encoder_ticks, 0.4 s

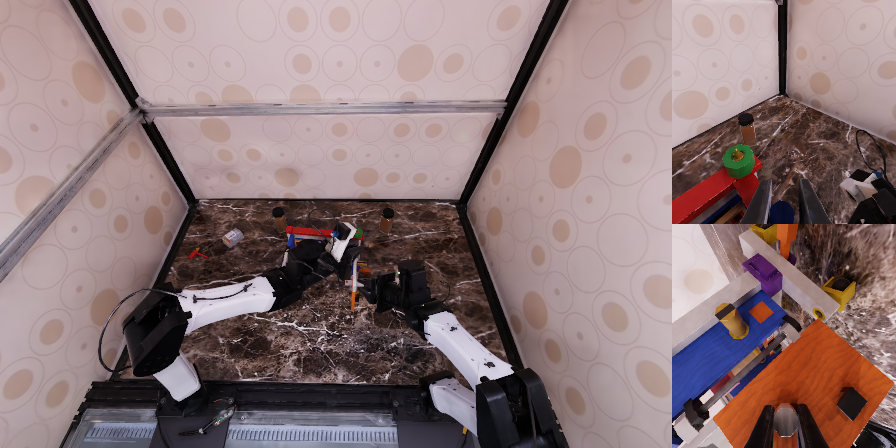R joints 16 64 29 -1 -30 105, 278 -132 138, 53 69 -50, -71 3 -70, 15. L joints -54 98 64 24 -4 0, 331 -112 251, 64 -74 -18, -75 -66 0, 22. Camera -121 -72 885, 64 2 -77, 2 -100 -1
2235,2775,2373,2040,1702,3239,15,1438,3168,2779,2316,2008,2044,22

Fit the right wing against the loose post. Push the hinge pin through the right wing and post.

2233,2773,2372,2044,1713,3248,0,1439,3166,2776,2307,2007,2043,21
